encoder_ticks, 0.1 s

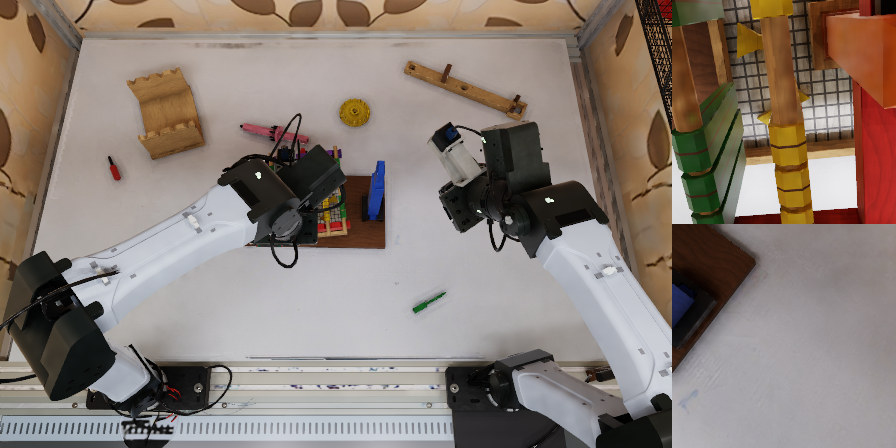R joints 15 73 58 -44 -7 -18, 302 -201 171, 46 26 -85, 57 -82 6, 21. L joints -49 101 81 -63 -9 -48, 252 62 126, 20 1 -98, 0 -100 -1, 0. Camera 7 -18 856, 33 0 -94, 0 -100 0
2222,2877,2707,1548,1965,1838,21,1496,3193,2973,1326,1944,1506,0

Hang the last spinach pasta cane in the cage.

2213,2932,2754,1567,1992,1888,28,1498,3189,2980,1323,1943,1506,0
